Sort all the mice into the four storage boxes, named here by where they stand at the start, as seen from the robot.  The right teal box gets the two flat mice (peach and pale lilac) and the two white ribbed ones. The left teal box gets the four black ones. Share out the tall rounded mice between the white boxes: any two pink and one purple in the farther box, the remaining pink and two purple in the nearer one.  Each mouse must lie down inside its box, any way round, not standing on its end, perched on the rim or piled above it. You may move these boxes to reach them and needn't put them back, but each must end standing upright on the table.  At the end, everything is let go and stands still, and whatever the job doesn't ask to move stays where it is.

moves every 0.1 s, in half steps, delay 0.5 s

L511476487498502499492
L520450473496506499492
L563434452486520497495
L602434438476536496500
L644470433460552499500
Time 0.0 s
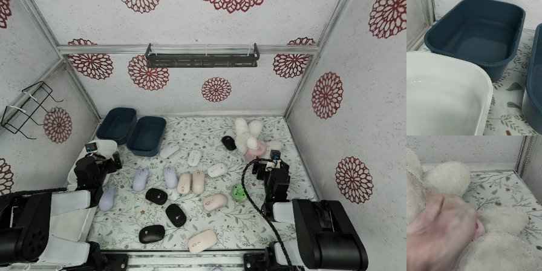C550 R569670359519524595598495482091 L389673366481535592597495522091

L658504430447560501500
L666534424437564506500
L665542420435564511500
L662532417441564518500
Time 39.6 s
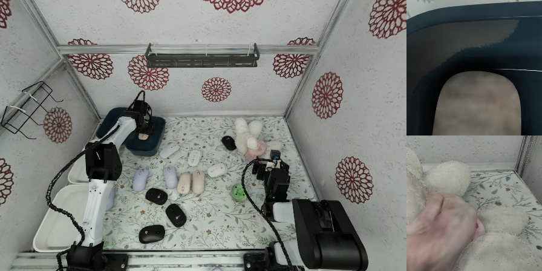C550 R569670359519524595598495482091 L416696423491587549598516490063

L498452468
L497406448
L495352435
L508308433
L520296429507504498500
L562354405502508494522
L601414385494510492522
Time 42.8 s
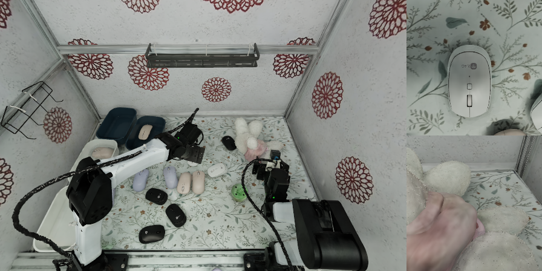C550 R569670359519524595598495482091 L484672368519585549595497468084

L488516492494498504500
L488516492494498504500
L488516492496498505500
L488514492
L488514492
L488514492
L490514492
L490512492
L490510492
L490512492
L490510492
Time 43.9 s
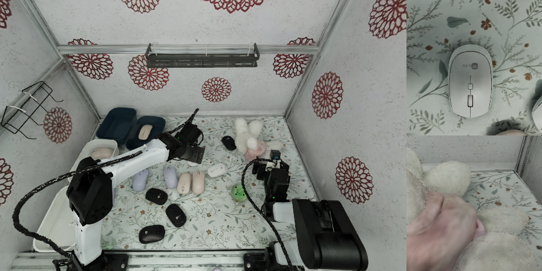C550 R569670359519524595598495482091 L484673368518585549595498469084

L490510492
L496530511
L502548530
L507568547
L512566557500500500500
L512534544
L517522538506504494500
L519516532506506494500
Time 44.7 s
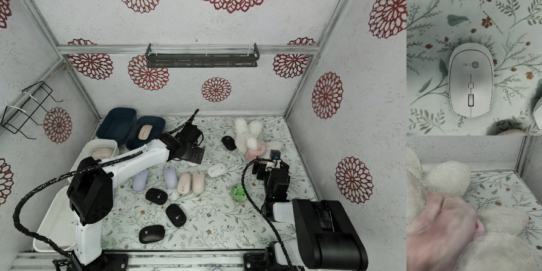C550 R569670359519524595598495482091 L484676368517586547595498469084

L519522530506506494500
L512524525504504495500
L508522520503504497500
L509516516504504495500
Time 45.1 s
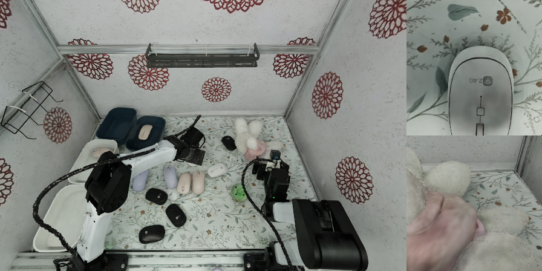C550 R569670359519524595598495482091 L484688374514588545596500471084

L510514514504504495500
L509514511
L505518510
L504522508
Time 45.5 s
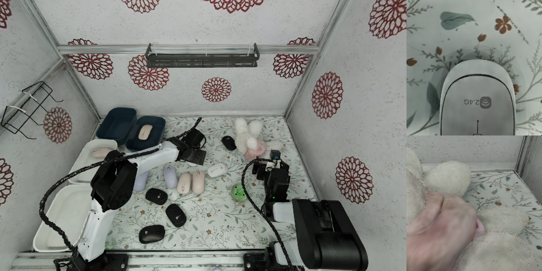C550 R569670359519524595598495482091 L485693377515587546595500470084

L502522507
L501516504
L501508504
L499504502
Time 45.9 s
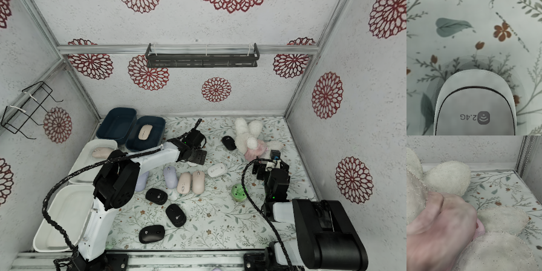C550 R569670359519524595598495482091 L487695379516586548595499470084

L499506502
L500506500
L500506500
L500506500
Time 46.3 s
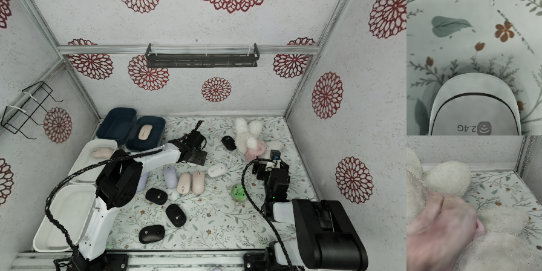C550 R569670359519524595598495482091 L487697379516586548595498470084

L498506499
L500506500
L498506499
L498506499
L498506499
L498506499
L500506500
L498506499
L499506497
L499506497
L499506497
L499506497
L499506497
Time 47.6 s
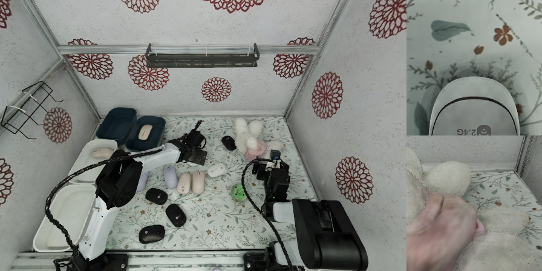C550 R569670359519524595598495482091 L487697380517586548595498469084

L499506497
L499506497
L499506497
L499506497
L497506497
L498504499
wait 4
L500498500500500500461
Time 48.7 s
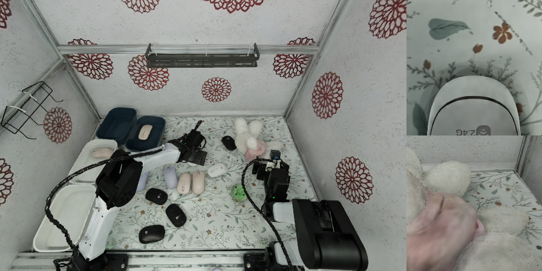C550 R569670359519524595598495482091 L487698379518586547595498468084

L500498500500500500461
L500498500500500500479
L500496500500500500487
L500498500500500500487
L500498500500500500487
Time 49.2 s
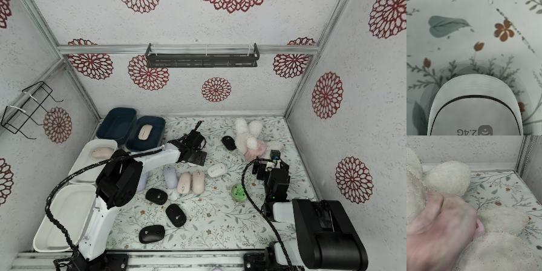C550 R569670359519524595598495482091 L487698379518586547595498468067

L499468496
L497440490
L493392483
L490346473
L478306478
L470282483507498492490
L428320511508496490490
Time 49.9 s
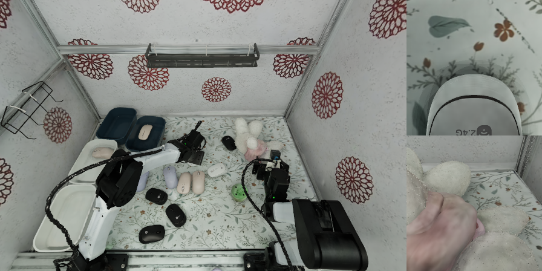C550 R569670359519524595598495482091 L487698379517587547595498468060

L386372537503494491490
L354430560498494493490
L350460573498494495490
L367464572501500492490
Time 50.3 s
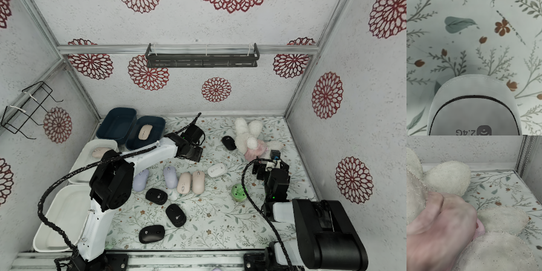C550 R569670359519524595598495482091 L484680377517587546595498468060

L385460575504504489490
L397470578505506487490
L400486582502506488490
L416506570499506491490
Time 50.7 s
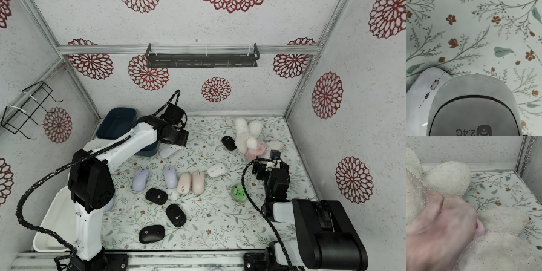C550 R569670359519524595598495482091 L462668387516587546597495476060

L434516562500506494490
L470522543500508494490
L496520530502508494490
L516504516502510494490
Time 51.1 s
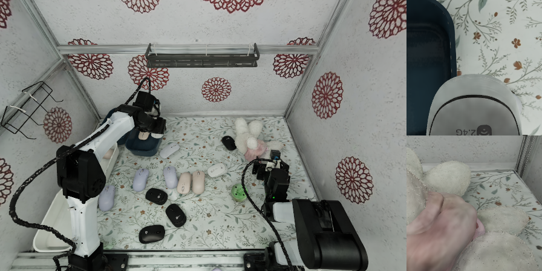C550 R569670359519524595598495482091 L440665401519585549598490480060

L519488511506508496490
L516472510508506496490
L514468507508504496490
L514470509508504496490
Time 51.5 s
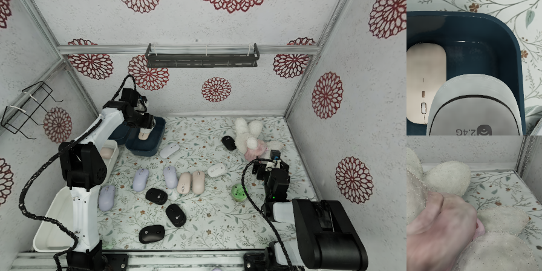C550 R569670359519524595598495482091 L428672410519586547598488482060

L514470507508504496490
L513472506508504496490
L513474506507502498490
L513474506507502498490
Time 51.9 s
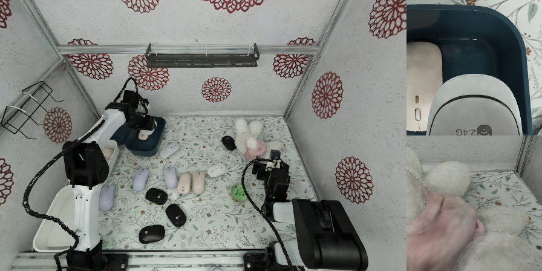C550 R569670359519524595598495482091 L429675410521587545597487480060

L513474506505502498490
L511474506507502498490
L511474506507502498490
L511476504505502498490
L511476504505502498490
L511476504505502498490
L511476504505502498490
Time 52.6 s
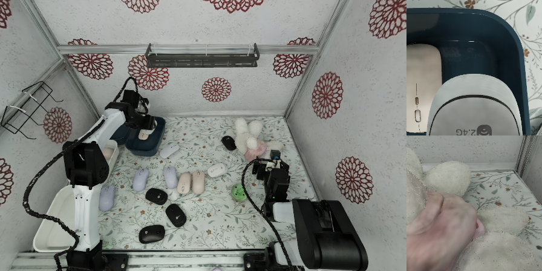C550 R569670359519524595598495482091 L429674411521586546597487480060

L511476504505502498490
L511478504505502498490
L510484501
L509490499
L506490500
L504490499
L504490499
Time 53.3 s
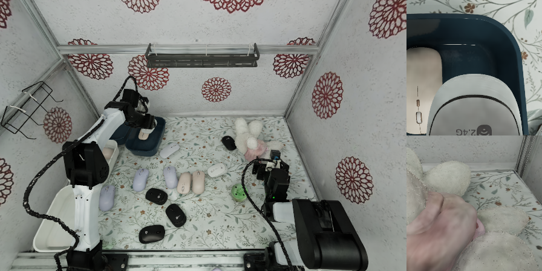C550 R569670359519524595598495482091 L429672411522585547597487479060

L504490499
L504490499
L509514511499500496490
L511538523496498492490
L512566534494496492490
L512590534490496492490
L507576523491496495490
L505560523496496494490
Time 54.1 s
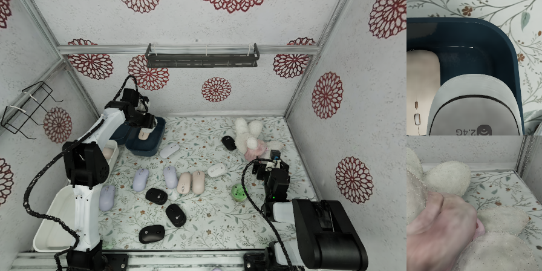C550 R569670359519524595598495482091 L430672412522585547597486479060

L505542523499496496490
L505532527504496495490
L503534527501496496490
L502538520
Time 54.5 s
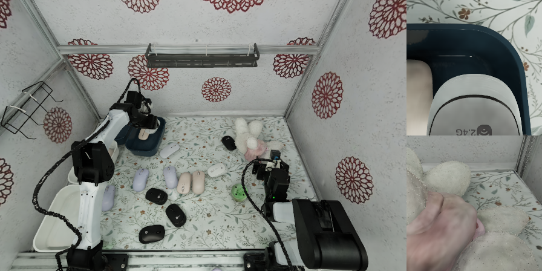C550 R569670359519524595598495482091 L432683416525586544596483479060

L500534517
L501532509
L499528508
L500528506
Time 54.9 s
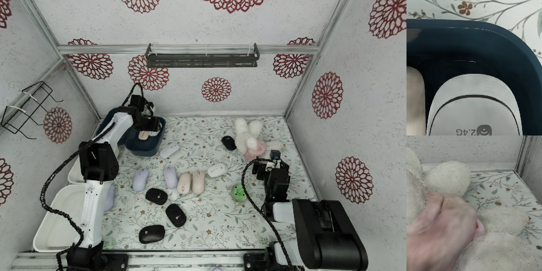C550 R569670359519524595598495482091 L432688419525586544596482479060

L501530504
L499530502
L499526502
L498520499
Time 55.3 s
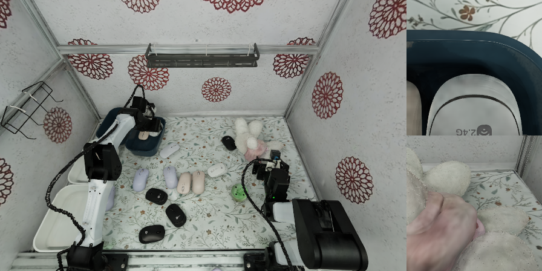C550 R569670359519524595598495482091 L433691422526585545596482479060

L500516500
L499514497
L499516497
L499516497
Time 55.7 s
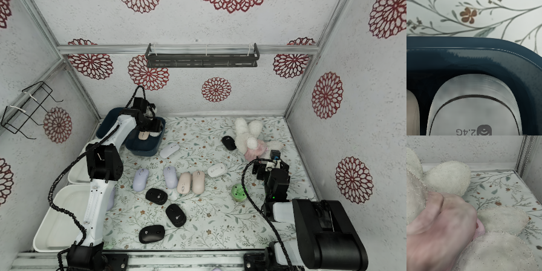C550 R569670359519524595598495482091 L433693422526585545596482479060

L499516497
L499516497
L499516497
L499516497
L499514497
L499510497
L498504499
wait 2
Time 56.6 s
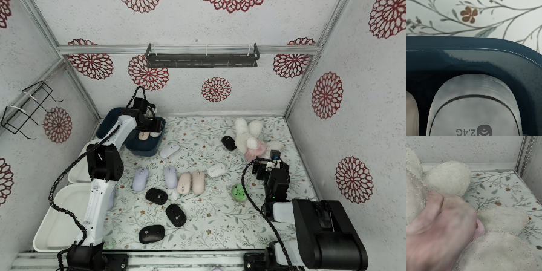C550 R569670359519524595598495482091 L433694423526585545596482480059

L498500499500500500514
L498500499500500500509
L500500500500500500506
hold
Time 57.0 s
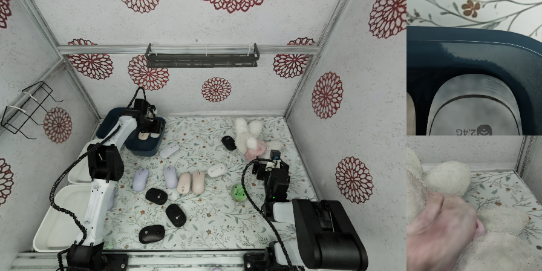C550 R569670359519524595598495482091 L433695422526586544596481481059

hold
hold
hold
L496474488
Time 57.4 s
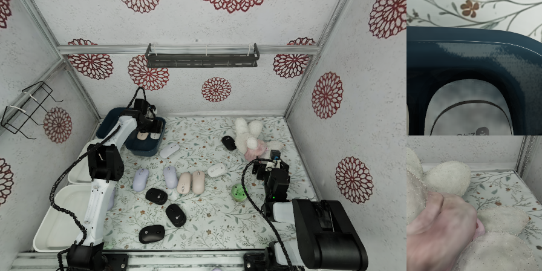C550 R569670359519524595598495482091 L433695422526586544596481481068

L491448476
L488404456
L485350444506500500500
L487312434515500501500
L486300423519498500500
L484348388516496503516
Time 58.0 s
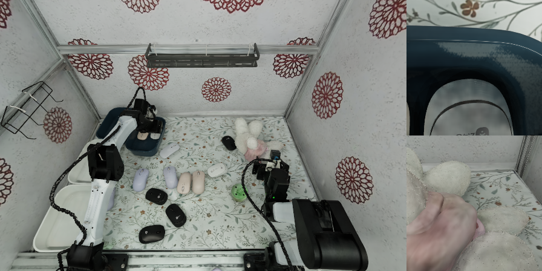C550 R569670359519524595598495482091 L433696421526587542596480481068

L480404362513494506516
L478456344507490511509
L482470350511490512500
L485470359514488513500
